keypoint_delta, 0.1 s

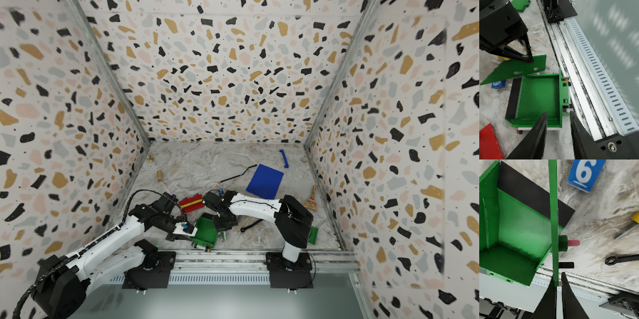R -45 809 252, -12 98 -14, 95 15 26, 7. L -181 776 214, 69 71 -17, -28 4 -96, 33. Camera 872, 3 76 64, 100 -4 0

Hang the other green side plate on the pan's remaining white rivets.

R501508496513497477502495471 L499503499499497492501500501
